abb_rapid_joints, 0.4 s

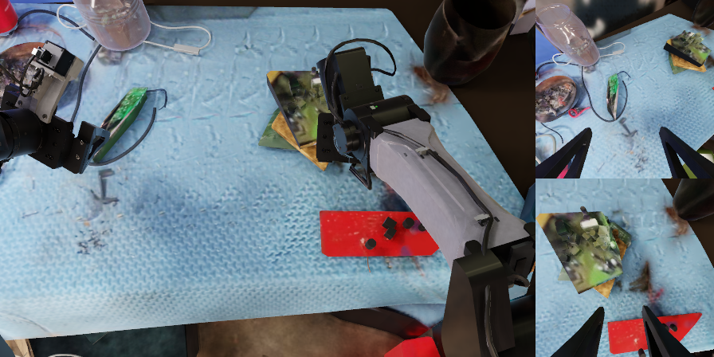R joints 17 103 79 -40 15 18, 419 -137 112, 46 -11 -88, -9 -99 8, 51. L joints 16 92 73 -37 31 36, 410 260 171, 59 -36 -72, -50 -87 2, 91. Camera -2 6 847, 44 -2 -90, 0 -100 2
T_ROB_R: MoveAbsJ [17.5,102.5,78.5,-40.2,14.8,18.0], vmax, fine, tool0;
T_ROB_R: g_MoveTo 51.2;
T_ROB_L: MoveAbsJ [16.0,92.1,72.7,-36.5,31.0,35.5], vmax, fine, tool0;
T_ROB_L: g_MoveTo 91.0;

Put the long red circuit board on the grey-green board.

T_ROB_R: MoveAbsJ [22.1,86.1,55.5,-36.4,32.8,50.6], vmax, fine, tool0;
T_ROB_R: g_MoveTo 50.5;
T_ROB_L: g_MoveTo 91.7;
